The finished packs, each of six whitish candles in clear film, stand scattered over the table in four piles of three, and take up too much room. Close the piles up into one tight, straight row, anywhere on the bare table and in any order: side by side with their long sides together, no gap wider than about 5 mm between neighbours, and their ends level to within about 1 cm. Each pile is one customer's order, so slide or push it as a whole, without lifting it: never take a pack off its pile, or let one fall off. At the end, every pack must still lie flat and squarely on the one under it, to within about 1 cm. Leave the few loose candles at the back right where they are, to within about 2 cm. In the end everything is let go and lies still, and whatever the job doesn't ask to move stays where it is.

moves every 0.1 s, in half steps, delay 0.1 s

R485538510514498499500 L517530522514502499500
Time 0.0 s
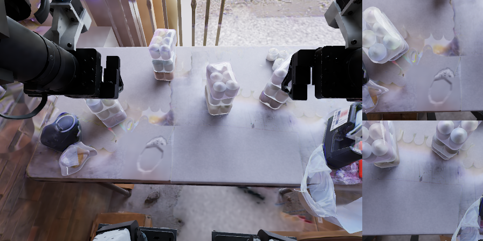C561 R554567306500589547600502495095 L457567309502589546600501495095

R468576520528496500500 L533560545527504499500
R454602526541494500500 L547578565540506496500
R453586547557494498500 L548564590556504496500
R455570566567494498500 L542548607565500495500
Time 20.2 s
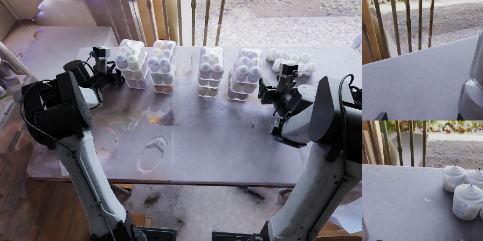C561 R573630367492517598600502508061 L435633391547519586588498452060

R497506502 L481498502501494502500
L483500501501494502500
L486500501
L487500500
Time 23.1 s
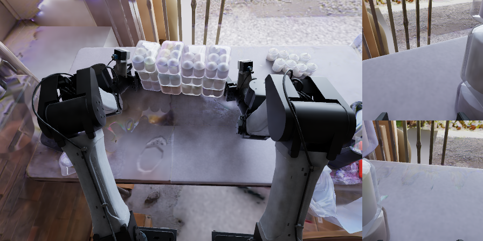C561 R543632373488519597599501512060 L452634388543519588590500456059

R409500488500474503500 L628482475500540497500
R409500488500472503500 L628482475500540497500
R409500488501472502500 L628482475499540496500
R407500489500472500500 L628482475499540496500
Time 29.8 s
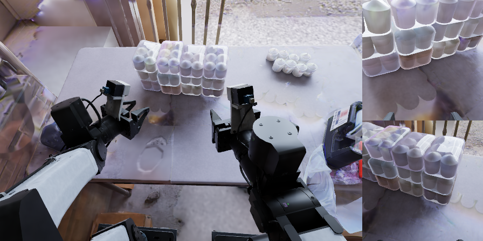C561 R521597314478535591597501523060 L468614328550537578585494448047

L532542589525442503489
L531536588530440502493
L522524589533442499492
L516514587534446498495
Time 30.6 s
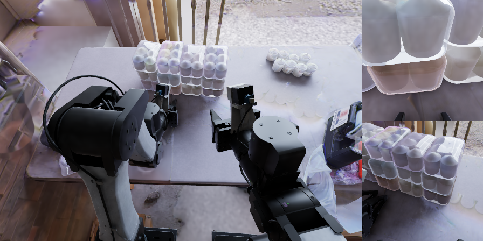C561 R521597314478535591597501523060 L485635350524529592597500475031

L490482536512486496500
L493488533508488497500
L493496523506490498500
L492506512502490499500
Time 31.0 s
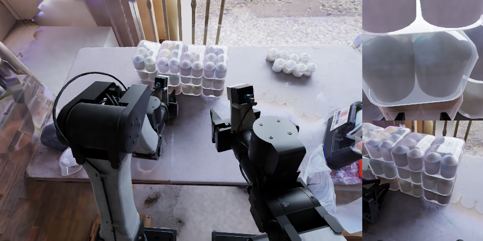C561 R521597314478535591597501523060 L484632356521523595598500478031

L492506509502490499500
L493504508502490499500
L493504508502490499500
L491504507502490499500
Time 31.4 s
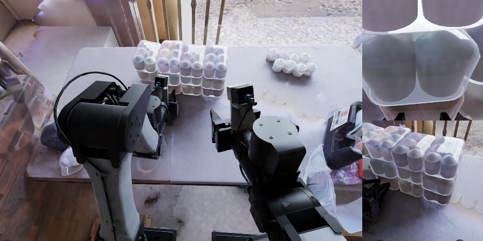C561 R521597314478535591597501523060 L484632357520523595598500479031

L492502506502492499500
L495498504503494498500
L498494504
L500494503
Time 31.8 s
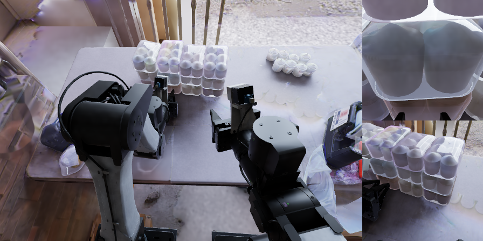C561 R521597314478535591597501523060 L483634357517524596598500482031

L500492503
L500492503
L500494503
L500494503
L500494503
L501494502
L501494502
L501494502
L500494500
L501494502
L501496502
L501496502
L501496502
hold
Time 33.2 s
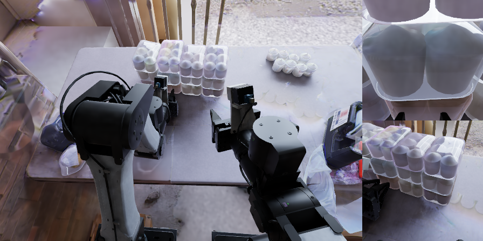C561 R521597314478535591597501523060 L483633358517523596599500483031

hold
hold
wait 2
L499496470
L498488443
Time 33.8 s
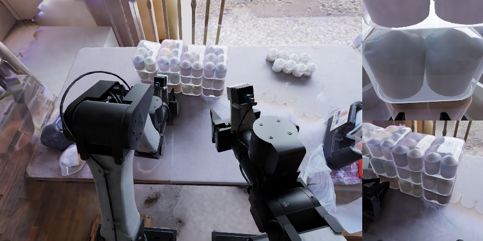C561 R521597314478535591597501523060 L483633358517522596599500483031

L515464435503500500500
L538436445507500499500
L561410464516500498500
L565410469513498497500
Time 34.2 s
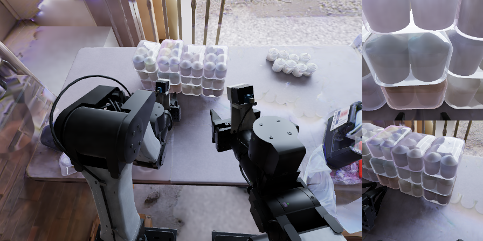C561 R521597314478535591597501523060 L489623350519516597598500481031

L556430474507496499500
L547446478501492502500
L528480503494492502500
L515500532491492505500
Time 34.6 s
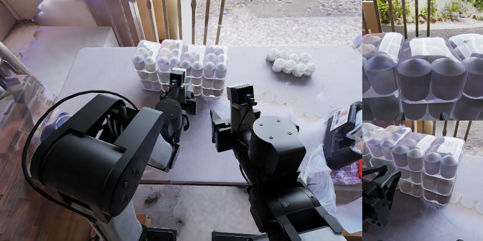C561 R521597314478535591597501523060 L499609348521505598598499479031

L501516537487492506500
L495532529485494507500
L493550521481496508500
L492554519481496508500
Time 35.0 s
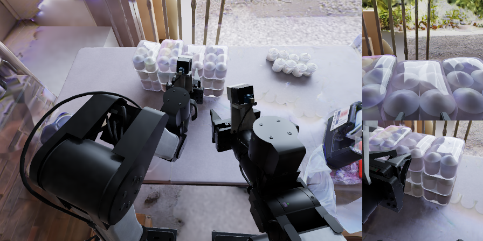C561 R521597314478535591597501523060 L503604353520502598598499480031

L493546513482496506500
L492542506485498507500
L490542500485498507500
L489542499485498507500
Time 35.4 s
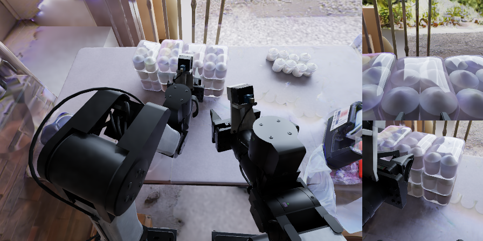C561 R521597314478535591597501523060 L503605355519503598598499481031

L489540499485498507500
L489538499485498507500
L492536499487498506500
L496526498491500505500
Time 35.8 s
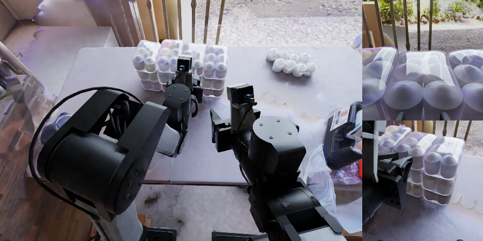C561 R521597314478535591597501523060 L502607356518507598598499482031

L500516497494500502500
L500506497
hold
hold
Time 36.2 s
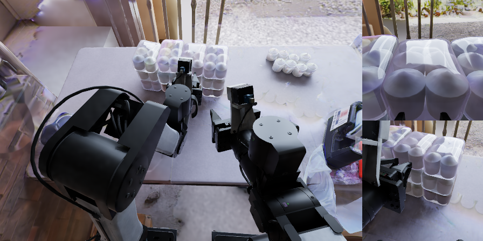C561 R521597314478535591597501523060 L502611356518511598598500482031

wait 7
L500496500
L500496500
L500496500
L500496500
L500496500
L500496500
L500496500
hold
hold
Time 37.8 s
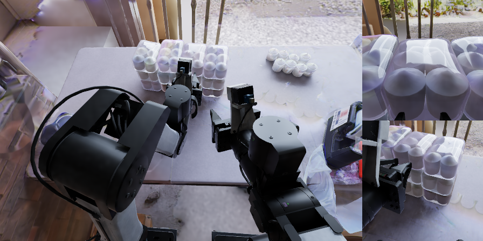C561 R521597314478535591597501523060 L502611355518511598598500482031

hold
R500500500500500500535 L489492463
R500500500500500500535 L477486426498502501500
R500500500500500500518 L447468407490504503522
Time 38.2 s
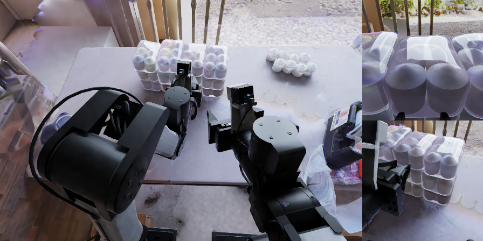C561 R521597314478535591597501523085 L500612352518512598598501482031

L426442413487508503522
L414440420478512505533
L410470416465516507522
L428510416453522512527
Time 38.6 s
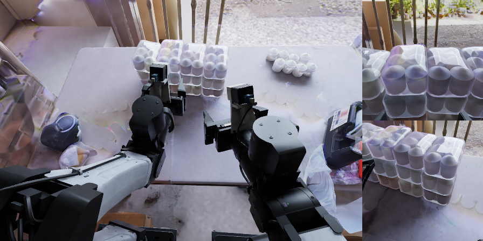C561 R521597314478535591597501523094 L486596338516510598599499484067

L444540417447526514516
L471560431449526513514
L489552447456524509507
L508536468468522505500
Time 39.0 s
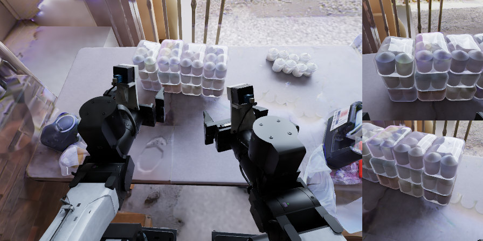C561 R521597314478535591597501523094 L473594328519525595598501481092

L513520482480518503500
L515508490488514502500
L512498496496510501500
L507490499498508501500
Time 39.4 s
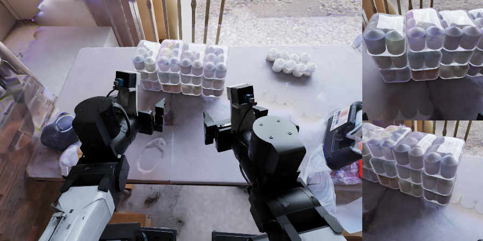C561 R521597314478535591597501523094 L473599325524535591597499475094

L506486501501506502500
L503488500
L503492500
hold
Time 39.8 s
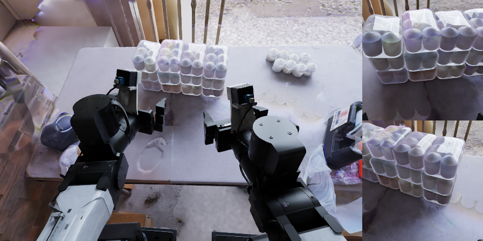C561 R521597314478535591597501523094 L474598325526535590596499473094

hold
hold
hold
hold
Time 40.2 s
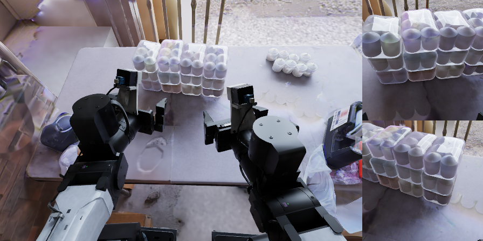C561 R521597314478535591597501523094 L474598325526535590596499472094

hold
hold
hold
hold
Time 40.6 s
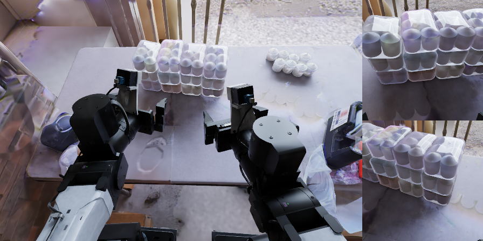C561 R521597314478535591597501523094 L474597325526535590596499472094

hold
hold
hold
hold
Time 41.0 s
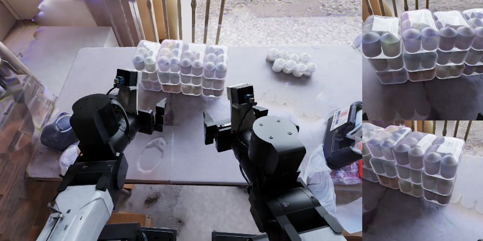C561 R521597314478535591597501523094 L474597325526535590596499472094

hold
hold
hold
hold
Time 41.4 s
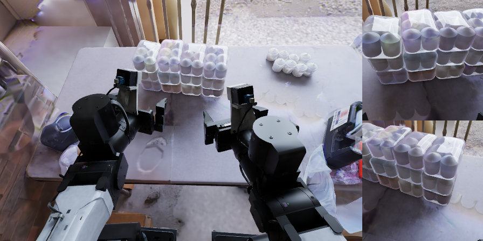C561 R521597314478535591597501523094 L474597325526535590596499472094

done
